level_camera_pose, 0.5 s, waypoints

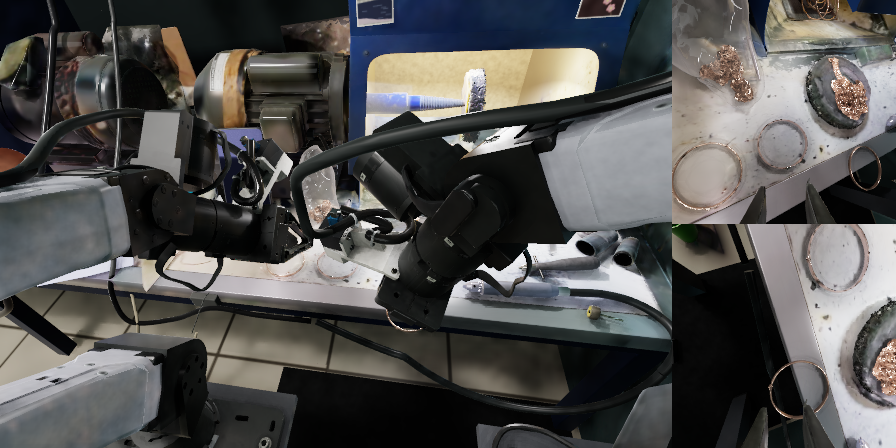R 44 368 239, -22 94 27, 46 -14 88, 21. L -82 346 322, 56 70 44, 81 -37 -45, 24. Camera 430, -6 70 71, 100 9 0
R511592310478594527546486588021 L480587331556570544581463455024

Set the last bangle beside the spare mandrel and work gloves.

R513600307478595521540489591022 L480586331556570544581463455024
